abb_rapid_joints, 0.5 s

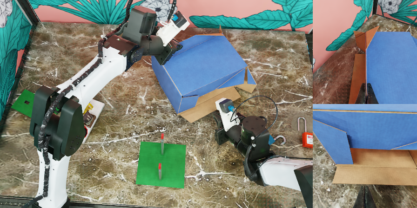R joints 20 91 18 47 -11 -5, 333 -147 71, 76 48 -44, 54 -84 -1, 0. L joints -25 126 108 -21 27 21, 514 -18 184, 44 -70 -56, -85 -53 0, 2. Camera -3 3 873, 41 5 -91, 6 -100 -2
T_ROB_R: MoveAbsJ [20.5,91.4,17.7,47.2,-11.0,-5.1], vmax, fine, tool0;
T_ROB_R: g_MoveTo 0.0;
T_ROB_L: MoveAbsJ [-25.1,126.2,108.0,-20.7,26.7,20.6], vmax, fine, tool0;
T_ROB_L: g_MoveTo 2.4;

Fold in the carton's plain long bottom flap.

T_ROB_R: MoveAbsJ [18.8,107.0,25.7,52.2,-9.2,-4.6], vmax, fine, tool0;
T_ROB_L: MoveAbsJ [-25.4,126.1,107.9,-20.6,26.4,20.3], vmax, fine, tool0;
T_ROB_L: g_MoveTo 0.0;
